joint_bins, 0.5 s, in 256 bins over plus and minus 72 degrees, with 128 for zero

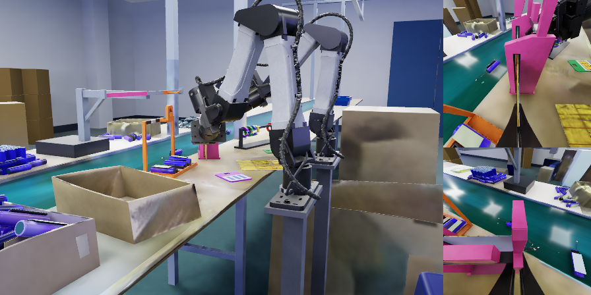R joints -8 84 33 20 -30 -19, 391 -192 120, 81 39 -44, 45 -89 4, 8. L joints -22 98 33 36 34 18, 334 -18 77, 45 -79 -41, -87 -49 0, 2. Camera -165 1025 258, 39 -90 -18, -92 -39 0

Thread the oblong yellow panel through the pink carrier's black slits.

128 128 128 127 128 127 0 128 123 127 122 125 128 0
